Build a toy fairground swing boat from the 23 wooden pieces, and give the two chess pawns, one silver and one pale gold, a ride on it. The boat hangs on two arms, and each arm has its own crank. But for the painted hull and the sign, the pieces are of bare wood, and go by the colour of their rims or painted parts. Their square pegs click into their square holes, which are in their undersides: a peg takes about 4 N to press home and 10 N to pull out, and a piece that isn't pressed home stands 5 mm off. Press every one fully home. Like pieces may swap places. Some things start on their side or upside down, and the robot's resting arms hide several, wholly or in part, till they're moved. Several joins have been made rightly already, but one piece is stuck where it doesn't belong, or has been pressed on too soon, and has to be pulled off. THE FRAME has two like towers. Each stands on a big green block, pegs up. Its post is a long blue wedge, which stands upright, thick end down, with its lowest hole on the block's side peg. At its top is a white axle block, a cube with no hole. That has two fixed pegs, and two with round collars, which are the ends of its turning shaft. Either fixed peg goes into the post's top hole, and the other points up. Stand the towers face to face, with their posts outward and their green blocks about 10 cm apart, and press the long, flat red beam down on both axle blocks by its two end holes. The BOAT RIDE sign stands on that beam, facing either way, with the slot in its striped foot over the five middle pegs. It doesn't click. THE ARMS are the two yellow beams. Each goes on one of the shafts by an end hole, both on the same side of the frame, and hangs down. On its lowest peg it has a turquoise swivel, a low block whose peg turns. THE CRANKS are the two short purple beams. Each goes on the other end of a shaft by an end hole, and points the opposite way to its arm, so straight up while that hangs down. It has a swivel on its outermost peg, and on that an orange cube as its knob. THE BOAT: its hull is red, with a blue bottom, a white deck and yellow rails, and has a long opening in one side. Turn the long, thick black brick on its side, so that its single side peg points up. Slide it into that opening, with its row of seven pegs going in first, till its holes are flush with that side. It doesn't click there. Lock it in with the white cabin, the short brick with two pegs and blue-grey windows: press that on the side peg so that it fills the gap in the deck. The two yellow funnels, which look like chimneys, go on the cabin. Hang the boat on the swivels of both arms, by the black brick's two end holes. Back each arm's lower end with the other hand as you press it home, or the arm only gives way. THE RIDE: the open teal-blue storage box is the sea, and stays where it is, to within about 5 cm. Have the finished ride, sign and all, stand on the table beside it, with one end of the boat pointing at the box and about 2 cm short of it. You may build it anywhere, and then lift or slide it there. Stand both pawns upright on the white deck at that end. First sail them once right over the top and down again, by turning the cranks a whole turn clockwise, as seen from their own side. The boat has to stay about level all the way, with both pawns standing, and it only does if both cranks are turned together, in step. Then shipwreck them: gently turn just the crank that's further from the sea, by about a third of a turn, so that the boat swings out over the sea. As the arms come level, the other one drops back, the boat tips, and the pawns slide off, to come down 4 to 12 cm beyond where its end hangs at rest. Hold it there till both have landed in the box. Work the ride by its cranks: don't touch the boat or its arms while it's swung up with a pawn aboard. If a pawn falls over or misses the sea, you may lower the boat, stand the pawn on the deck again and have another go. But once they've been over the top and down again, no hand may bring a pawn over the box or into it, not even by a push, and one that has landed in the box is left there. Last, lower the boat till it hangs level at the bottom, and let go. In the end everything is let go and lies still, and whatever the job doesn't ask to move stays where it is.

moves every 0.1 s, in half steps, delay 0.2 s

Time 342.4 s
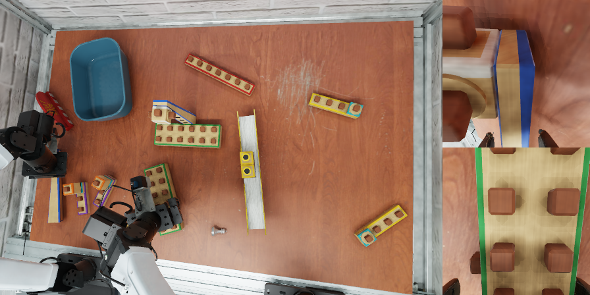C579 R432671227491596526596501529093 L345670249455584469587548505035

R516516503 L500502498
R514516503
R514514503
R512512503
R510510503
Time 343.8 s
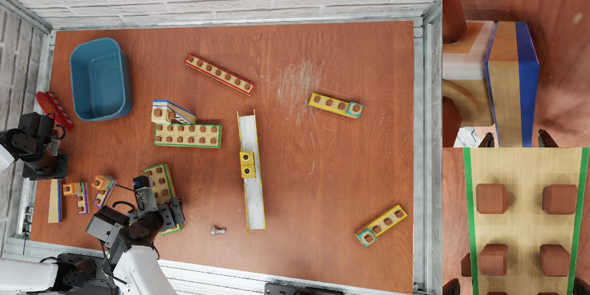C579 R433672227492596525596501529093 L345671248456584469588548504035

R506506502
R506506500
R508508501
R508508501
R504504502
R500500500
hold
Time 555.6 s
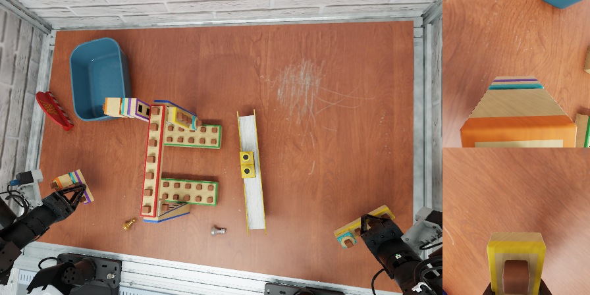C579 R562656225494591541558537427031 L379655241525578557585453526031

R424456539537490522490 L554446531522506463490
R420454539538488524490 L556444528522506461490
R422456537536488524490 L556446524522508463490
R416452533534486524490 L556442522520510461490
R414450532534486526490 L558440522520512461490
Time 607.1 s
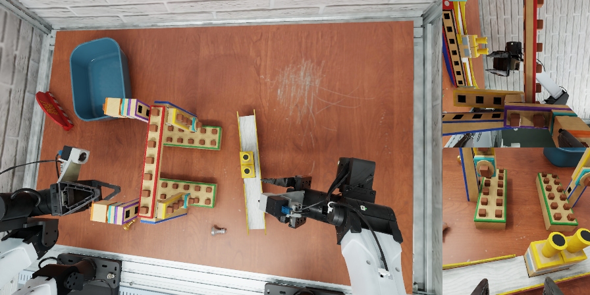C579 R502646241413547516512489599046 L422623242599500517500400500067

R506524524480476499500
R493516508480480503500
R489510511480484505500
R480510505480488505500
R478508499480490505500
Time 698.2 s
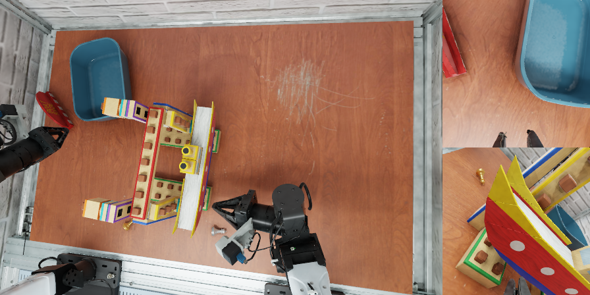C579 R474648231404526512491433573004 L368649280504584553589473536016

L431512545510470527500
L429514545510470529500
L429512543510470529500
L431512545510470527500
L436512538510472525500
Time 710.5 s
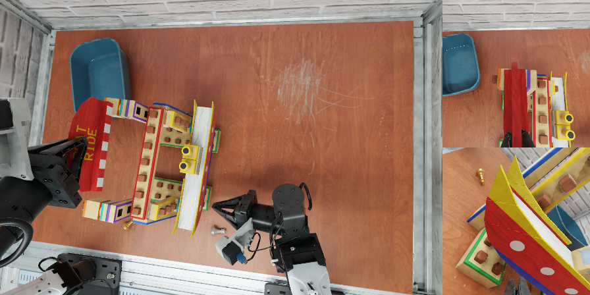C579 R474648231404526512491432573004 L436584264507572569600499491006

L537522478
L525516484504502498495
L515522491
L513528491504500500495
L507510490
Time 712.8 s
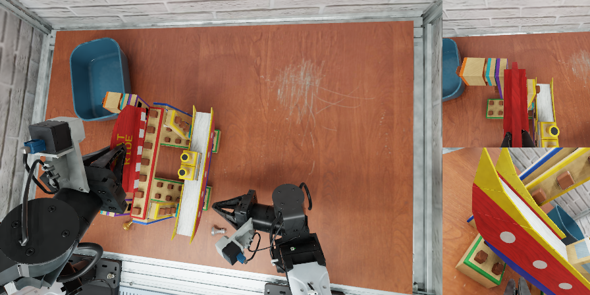C579 R474648231404526512491432573004 L446593262510565575599498489006

L499534480484506507495
L499536480484506507495
L501538478485506509495
L502540476483508509495
L504544476483508509495
L504546476483508511495
L504548474483508511495
L504550474481508511495
L504552476481508511495
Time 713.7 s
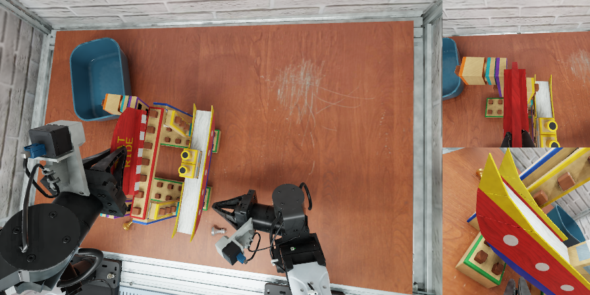C579 R474648231404526512491432573004 L446593261510565575599498488006

L504552476481508509495
L506554476481508509495
L506554476481508509495
L507554478481508511495
L507554478481508511495
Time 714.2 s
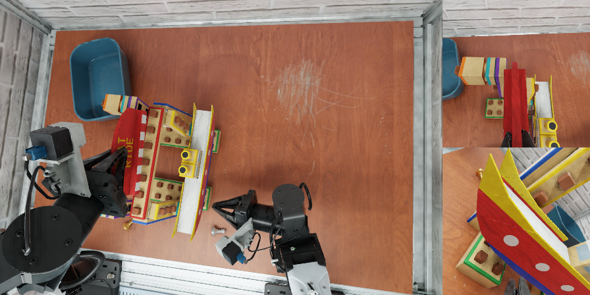C579 R474648231404526512491432573004 L446593261510565576599498489006

L506554476479508511495
L506554476479508511495
L507554478479508511495
L507554478479510511495
L507554478479510511495
L507554478479510511495
L507554478479510511495
L507554478479510511495
L506554476479510511495
L506556474479510511495
L506558472479510511495
L506558472479510513495
L506558472479510513495
L506558472479510513495
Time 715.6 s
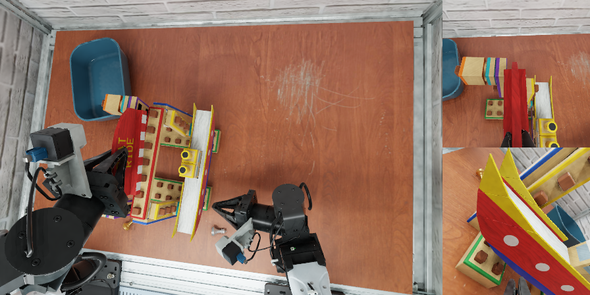C579 R474648231404526512491432573004 L446593261510564576599498489006

L506558474479510511495
L506558474477510512495
L506558474477510512495
L506558474477510512495
L506558474477510512495
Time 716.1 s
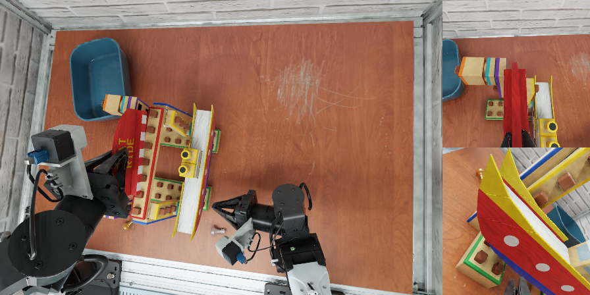C579 R474648231404526512491432573004 L446593261509563577599498489006

L506558474477510512495
L506558474477510512495
L506558474477510512495
L506558474477510512495
L506558474477510512495
L506558474477510512495
L506560474477510512495
L506560474477510512495
L506560474477510512495
L506560474477510512495
L506560474477510512495
L506560474477510514495
L506560474477510514495
L506560474477510514495
L506560474477510514495
L506560474477510512495
L506560474477510514495
L506560474477510512495
L506560472477510512495
L506560472477510512495
L506558472477510512495
L506558472475510514495
L506558472475510512495
L506558472475510514495
L506558472475510514495
L506558472475510514495
L506558472475510514495
L506558472475510514495
L506558472475510514495
L506558472477510514495
L506558472477510514495
L506558472475510514495
L506558472475510514495
L506558472475510514495
L506558472475510514495
L506558472475510514495
L506558472475510514495
L506558472475510514495
L506558472475510514495
L506558472475510514495
L506558472475510514495
L506558472475510514495
L506558474475510514495
L506558474475510514495
L506558474475510514495
L506558472475510514495
L506558472475510514495
L506558472475510514495
L506558472475510514495
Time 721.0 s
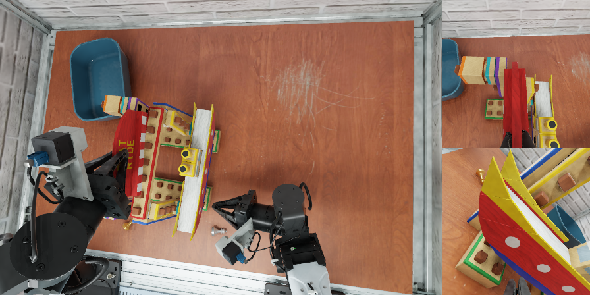C579 R474648231404526512491432573004 L446594260509563577599498490006

L506558472475510514495
L506558472475510514495
L506558472475510514495
L506558472475510514495
L506558472475510512495
L506558472475510512495
L506558472475512514495
L506558472475512514495
L506558474475512514495
L506558472475512514495
L506558472475512514495
L506558472475512514495
L506558472475512514495
L506558470475512514495
L506558470475512514495
L506558470475512514495
L506558472475512514495
L506558472475512514495
L506558472475512514495
L506558472475512514495
L506558472475512514495
L506558472475512514495
L506558472475512514495
L506558472475512514495
L506558470475512514495
L506558470475512512495
L506558470475512514495
L506558470475512514495
L506558470475512514495
L506558470475512514495
L506558470475512514495
L506558470475512514495
L506558470475512514495
L506558470475510514495
L506558470475510514495
L506558470475512512495
L506558470475512512495
L506558472475512512495
L506558470475512512495
L506558470475510512495
L506558468475510512495
L506558468475510512495
L506558468477512514495
L506558470475512514495
L506558470475512512495
L506558470475512512495
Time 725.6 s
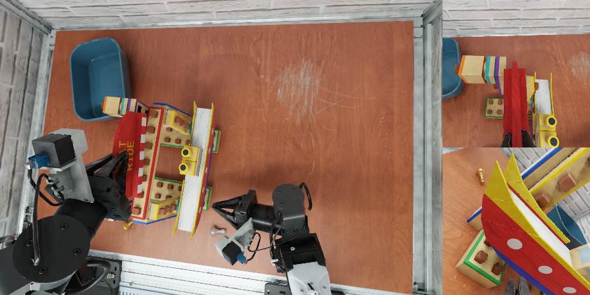C579 R474648231404526512491432573004 L446594259509563577600498490006

L506558470475512512495
L506558470475512512495
L506558470475512512495
L506558470475512512495
L506558470475512512495
L506558470477512512495
L506558470477512512495
L506558470475510512495
L508558469475510512495
L508558469475510512495
L508558471475510514495
L508558471475512514495
L506556472477512514495
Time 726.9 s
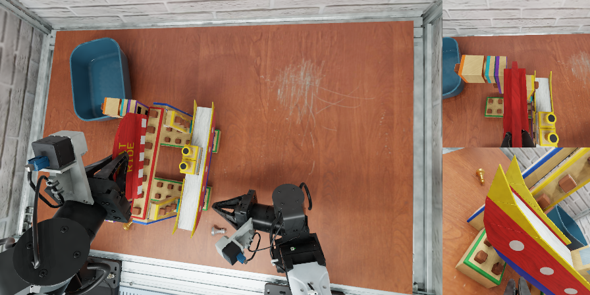C579 R474648231404526512491432573004 L446594259509563577600498490006

L508556473477512512495
L508558471477512512495
L508558473477512512495
L506558474477512514495
L508556473475512514495
L508556473475512514495
L508556473477512512495
L505540480483508509495
L503522488488506507495
L502506494494502502495
L500490500500500500495
L502490496496502502495
L506488494492504505495
L509486491488506507495
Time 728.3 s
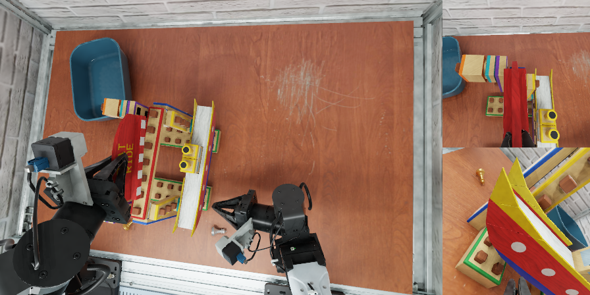C579 R474648231404526512491432573004 L446594258508564577600499490006

L505480492488506507495
L499470492492504505495
L495466492494502504495
L492474497
L492484501
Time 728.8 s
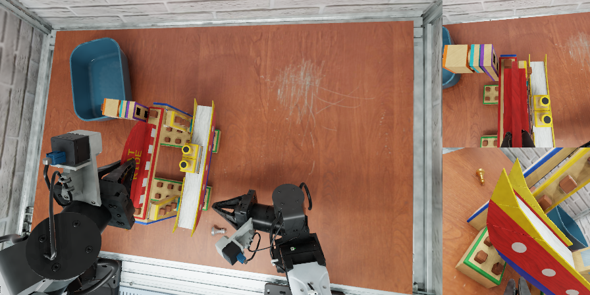C579 R474648231404526512491432573004 L449595256510572568599501484006

L488496505
L491502509506496500495
L491510511508496499495
L491500513510496495495
L491484515513496491495
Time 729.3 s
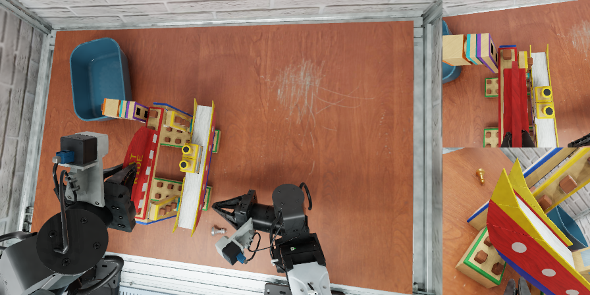C579 R474648231404526512491432573004 L449598254508576564598505483006

L491484513512496493495
L491490513510498493495
L491490513510498495495
L491492513508498497495
L491496513506498500495
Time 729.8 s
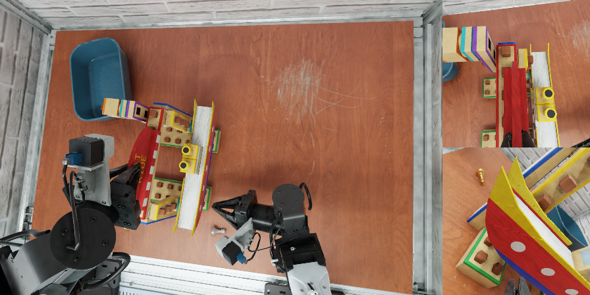C579 R474648231404526512491432573004 L449600255509575565599503483006

L489498513506498500495
L489500513506498500495
L489498511
L489498511
L489498511
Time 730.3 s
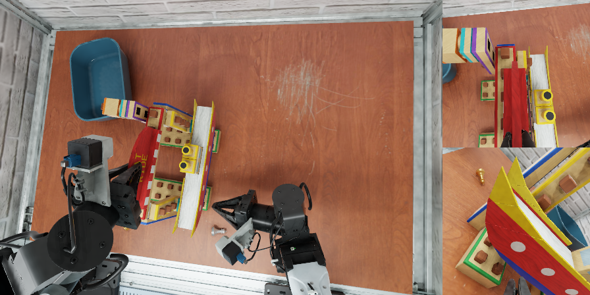C579 R474648231404526512491432573004 L449601255511573567599501483006

L487498511
L487498511
L487498511
L487498509
L487498509
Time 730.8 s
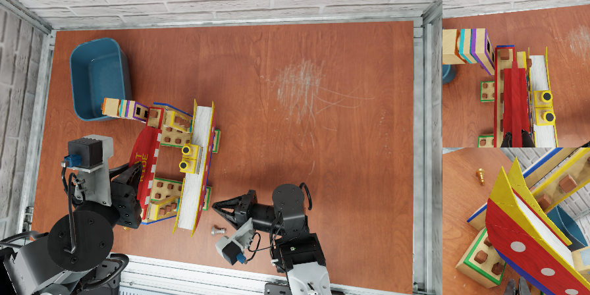C579 R474648231404526512491432573004 L449601255511573568599501483006

L487498509
L486498507
L486492507
L486486507
L486482507
L486480507
L485480509
L485482513504496502495
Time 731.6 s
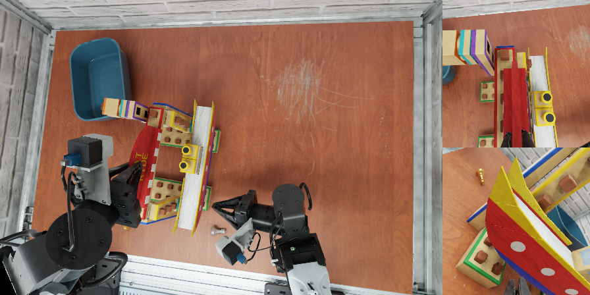C579 R474648231404526512491432573004 L449601255511573567598501483006

L485484517504494502495
L485484519504494502495
L483484519504494502495
L485484519506494502495
L487486515506496502495
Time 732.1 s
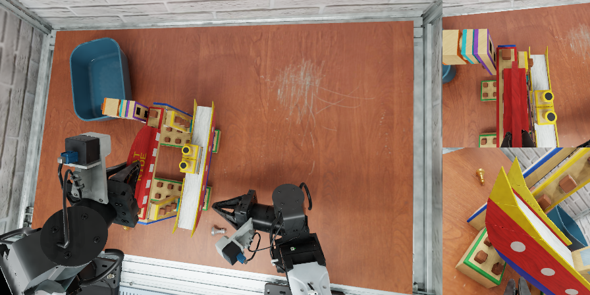C579 R474648231404526512491432573004 L448601256511574566599500483006

L487486515506496502495
L487486515506496502495
L489486515506494502495
L489486513506494502495
L489486513506494502495
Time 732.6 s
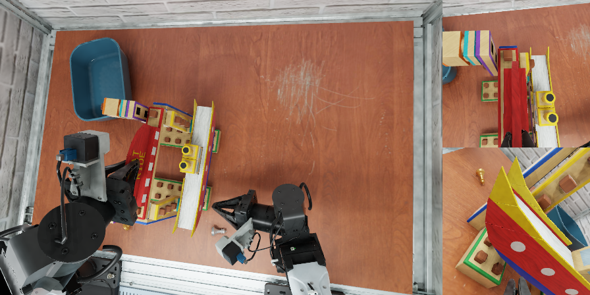C579 R474648231404526512491432573004 L448601256511574566599500483006

L489486513506494502495
L489486513506494502495
L489486513506494502495
L489486513506494502495
L491486511506496502495
L495486508506498500495
L498486504
L502486504
L502486504
L502486502
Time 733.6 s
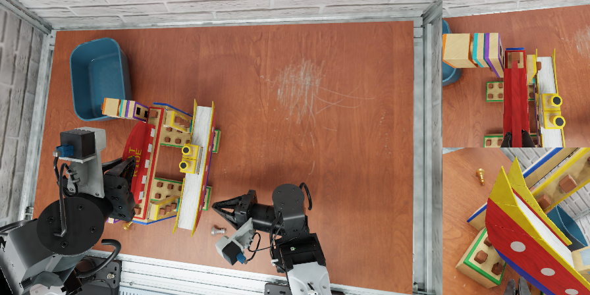C579 R474648231404526512491432573004 L446601257509574567599502485006

L502486502
L502486502
L502486502
L502486502
L502486502
L504486502
L504488502
L504488502
L504488500
L504488500
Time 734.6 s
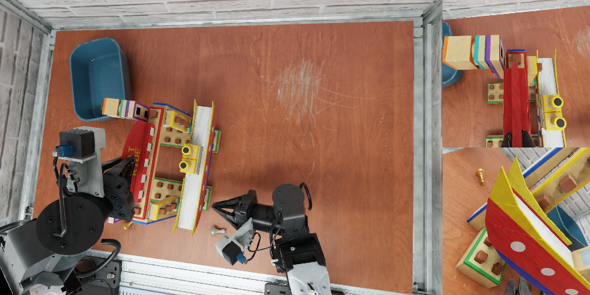C579 R474647231404526512491432573004 L446600258508573567599503485006

L504490500
L504494500
L506500500502500498495
L506502500
L504504500
L504506498
L504506498
L504506496
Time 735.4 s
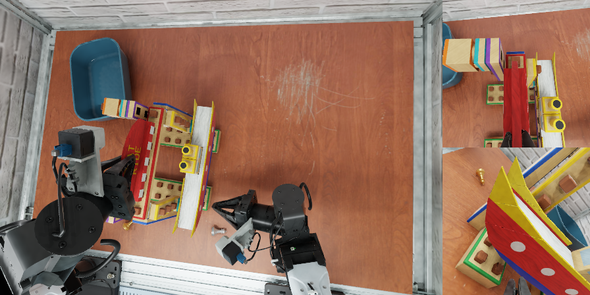C579 R474647231404526512491432573004 L446600258509573568599502485006

L502508498
L502508496
L502508496
L504508496
L502508496
L502508496
L502508496
L502508496
L502508496
L502508498
L502506498
L500504498
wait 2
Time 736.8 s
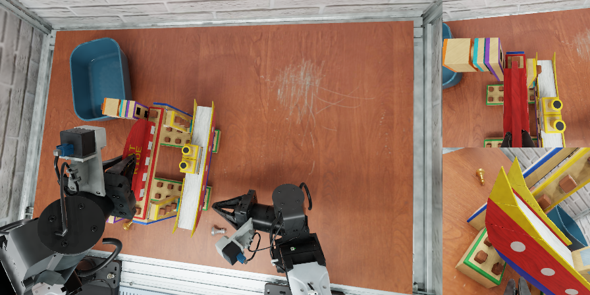C579 R474647231404526512491432573004 L446600258509573568599502485006

L502504496498500500495
L502506496
L502508496498500502495
L502510496
L502512498
L502516496496502504495
L504514498
L504516498
L504518498
L502518498498500502495
L502520496498500500495
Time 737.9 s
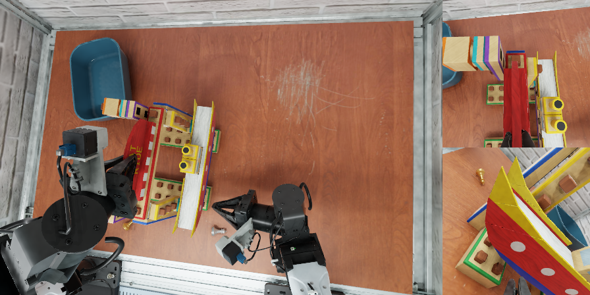C579 R474647231404526512491432573004 L446601258508573568599503485006

L502522496
L502524498500500500495
L502526498
L502526500
L504526500496500504495
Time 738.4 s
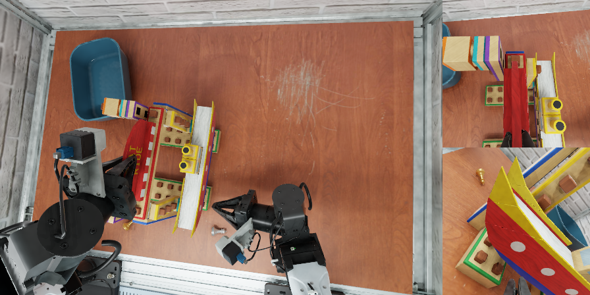C579 R474647231404526512491432573004 L446601258510571569599501485006

L504528500494500506495
L504528500494500506495
L504528500494500506495
L504528500494500506495
L504528500494500506495
L504526500494500506495
L504516498494500504495
L504506496494500504495
L504504496494500504495
L504502496496500504495
L502502496
L502502496
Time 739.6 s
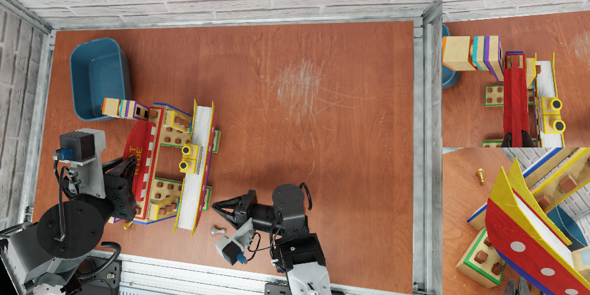C579 R474647231404526512491432573004 L446601258510571569599501485006

L502496496
L502494496
L500494496
L500494494
L500496494
L498496494
L498496496
L498494498
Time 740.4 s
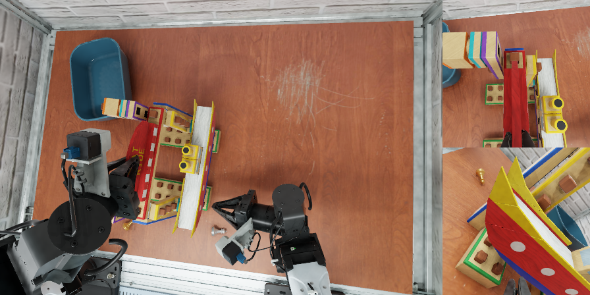C579 R474647231404526512491432573004 L447603258509572568599503485006

L500492500
L502494500
L504492498
L504494498
L502494498
L500494498
L500494498
L500494496
L500494496
L500494496
L500494496
L500494496
L500494496
L500494498
L500494498
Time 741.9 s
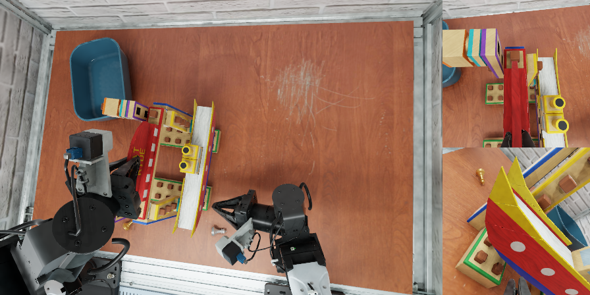C579 R474647231404526512491432573004 L447604258508572568599503485006

L500494498
L500494498
L500494498
L500494498
L500494498
L500494498
L500494498
L500496498
L500496498
L500496498
L500496498
L500496498
L500496498
L500496498
hold
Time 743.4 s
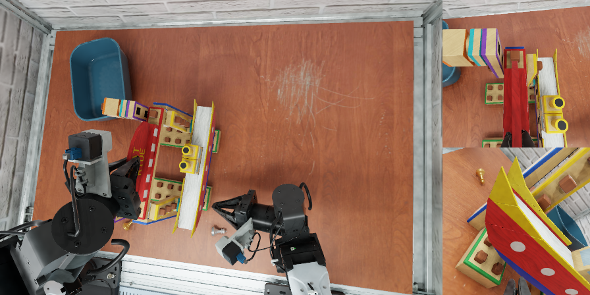C579 R474647231404526512491432573004 L447604258508572569599502486006

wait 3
L502502500
L502504500
L500506500
L500508500
L500508500
L502506500
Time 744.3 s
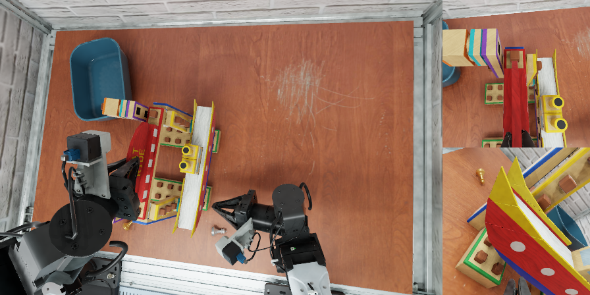C579 R474647231404526512491432573004 L447603257509572569599502485006

L502506502
L502506502
L502506502
L502506502
L502506502
L502506502
L502506502
L502506502
L502506500
L502506500
L502506502
L502506502
L502506500
L502506500
L502506502
L502506502
L502506500
L502506500
L502506502
L502506502
L502506500
L502506500
L502506502
L502506500
L502506500
L500502500498500500538
L500500500500500500538
L500500500500500500527
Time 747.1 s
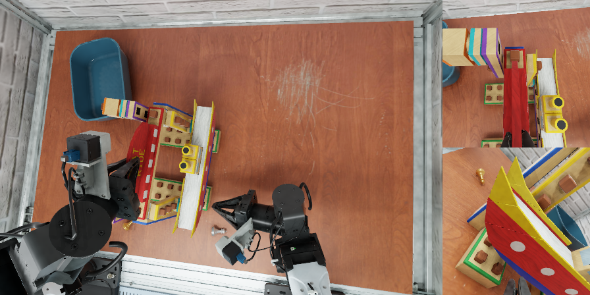C579 R474647231404526512491432573004 L446604257509572569599501485011

hold
hold
hold
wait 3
R501506492492502499540 L497484486
R505510486486504499540 L494470472
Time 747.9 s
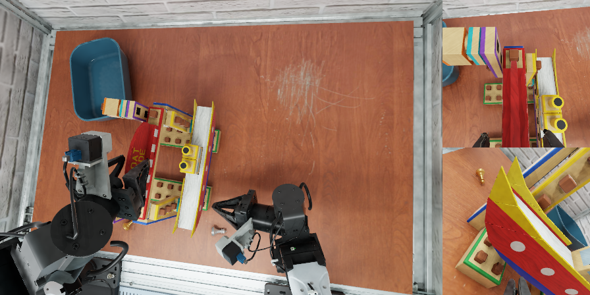C579 R474647231404526512491432573004 L447604257509572569599501485042

R510518469472508496529 L484444469498502502500
R515524457459510493508 L470416474498504504500
R519528451449514491500 L452420503493510510500
R521532449445514489500 L445446522485520521500
R523540446441516490500 L442488536476530532500
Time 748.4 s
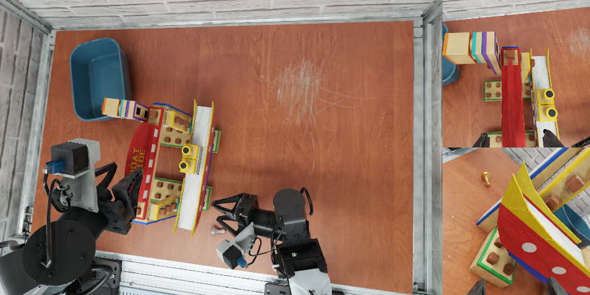C579 R475648227405528512491439579051 L446595254512572569598500482042

R524542444439516488500 L450518537470538538500
R524542442439516488500 L462536529468548536500
R522540442439516488500 L465536520468552532500
R521538447443514490500 L467536514470554528500
R519536449445514489500 L471536512469556524500
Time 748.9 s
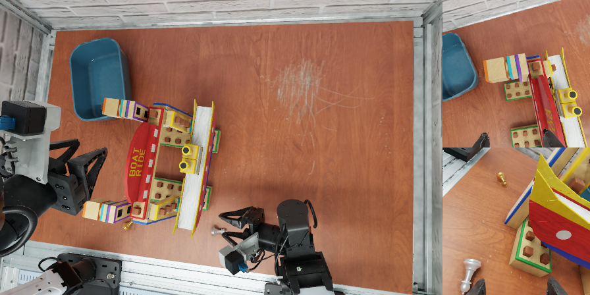C579 R478653219407536509495464593051 L435589262512580559594510469042

R517530457453512491500 L474544508469558520500
R516526461459510493500 L476550504471558516500
R514522467468508494500 L478556497473560512500
R512520471472508494500 L480558495472560508500
R508516475476506496500 L481568491472560504500
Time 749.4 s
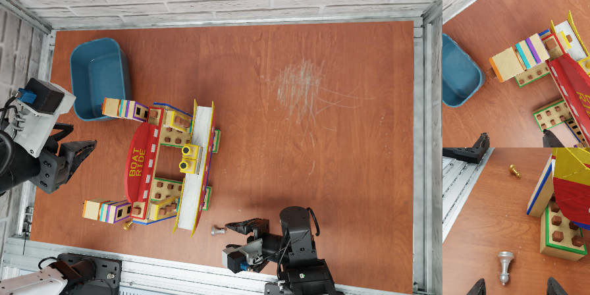C579 R481657212409542505499487599051 L427594267515589543580514442042

R507514480480506495500 L483576487474560500500
R507512484484504497500 L487584481476560496500
R507512486486504497500 L493576480481562487500
R505510488488504497500 L498564476489560479500
R505510488488502497500 L500554472494560474500
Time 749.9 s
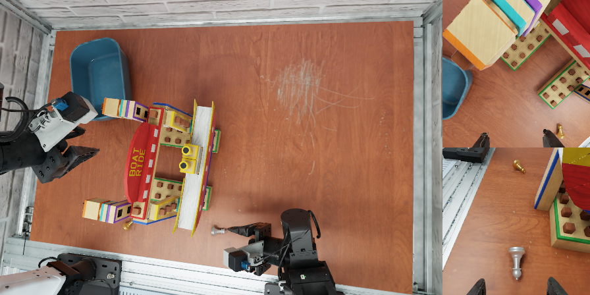C579 R482658210410544503501495600051 L421609265522596520558503419042

R503508488490502497500 L506554464500556470500
R503508490490502497500 L510558463502554466500
R503508492492502497500 L512538473504542470500
R503506492492502499500 L517538477506538470500
R503506492492502499500 L518542475508538467500
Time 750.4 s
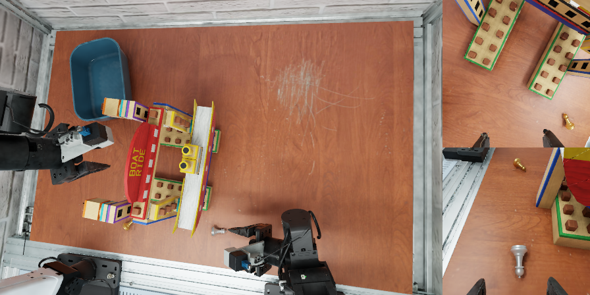C579 R482659209410544503501497600051 L418625259535594502531490405042

R503506492492502499500 L516542469506532470500
R503506492492502499500 L516546465506530468500
R501506492492502499500 L520546467510530465500
R501506492492502499500 L522544467510528465500
R502506494494502498500 L524548466510526465500
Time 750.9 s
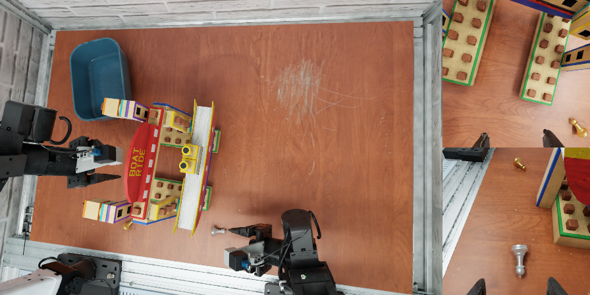C579 R482659209410544503502497600051 L418638253547588495511489401042

R502506494494502498500 L526550466512526463500
R502506494494502498500 L524542470512522467500
R502506494494502498500 L526538472512518469500
R502506494494502498500 L527530480514514469500
R502506494494502498500 L523518484510512473500
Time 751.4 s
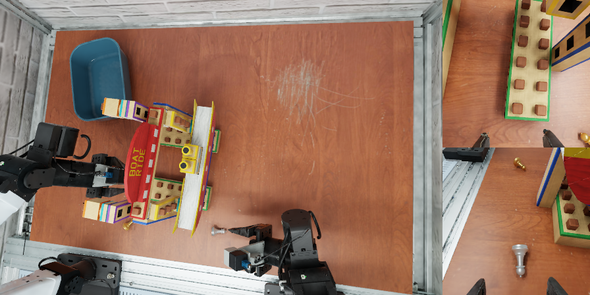C579 R482659209410544503502498600051 L420652245557581490495491401042

R502504494 L523514484509510477500
R502502496 L525510488507508480500
L521512483503508482500
L519512481501506484500
L521508483499506484500
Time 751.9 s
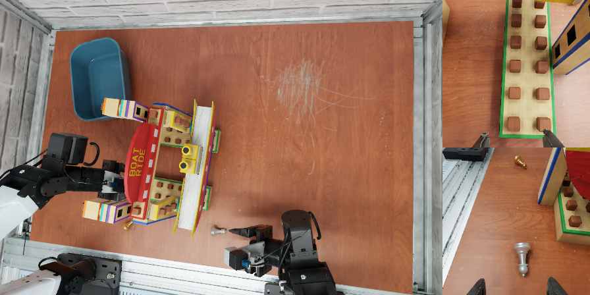C579 R482659208411545502503500600051 L422659243564577492489498401042

L521510479497506486500
L517504483495504486500
L517504483495504488500
L515506481493504488500
L515508479491504489500
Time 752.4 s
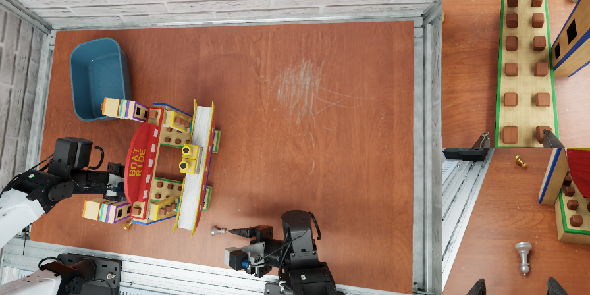C579 R482659208411545502503501600051 L424661242566575493487502401042

L513508477489504491500
L513506479489502491500
L513506477489502491500
L511506477487502491500
L511504479488502493500
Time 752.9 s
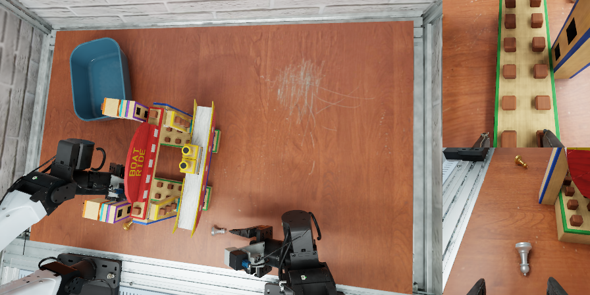C579 R482659208411545502503501600051 L424662241567574494487504401042

L511502479488502493500
L509502479488502493500
L509504479488502493500
L507504480488502493500
L507504480488502493500
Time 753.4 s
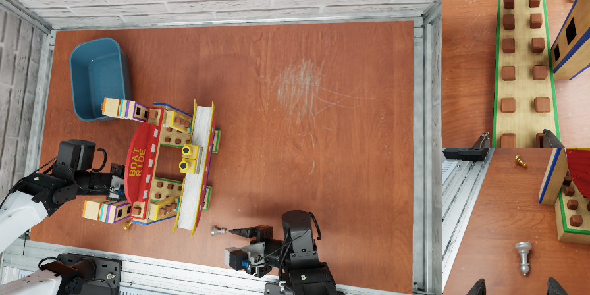C579 R482659208411545502503501600051 L425663241567574494486505401042

L507502480486502493500
L507504480486502493500
L507504480486502493500
L507502480488500493500
L507502482488500493500
L507502480488502493500
L507504480486502493500
L507504480486502493500
L507502480488500493500
L507502480488500495500
L507504480488502495500
L505504480488502495500
L505502480488502495500
L505502480488502495500
L507504480488502495500
L507502482488500495500
L505502482488500495500
L505502480488502495500
L505502480488502495500
L505502480488502495500
L508504473488502495540
L510506467488500495540
L506506474488502495534
